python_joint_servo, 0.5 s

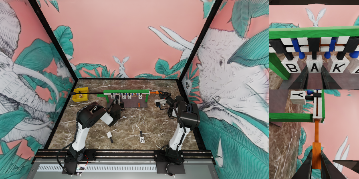R joints -13 111 40 71 -53 -90, 448 -276 160, 77 63 -1, 1 0 100, 18. L joints -45 125 46 72 -43 -4, 433 77 95, 100 3 -9, 3 -100 -1, 29. Camera -118 -55 897, 63 -1 -78, 0 -100 1
right.servo_j([-0.230, 1.941, 0.702, 1.241, -0.930, -1.574])
right.gripper.move(0.018)
left.servo_j([-0.781, 2.186, 0.810, 1.256, -0.743, -0.067])
left.gripper.move(0.029)

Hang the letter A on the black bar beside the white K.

right.servo_j([-0.199, 1.932, 0.686, 1.249, -0.885, -1.575])
right.gripper.move(0.014)
left.servo_j([-0.781, 2.186, 0.810, 1.255, -0.743, -0.067])
left.gripper.move(0.000)
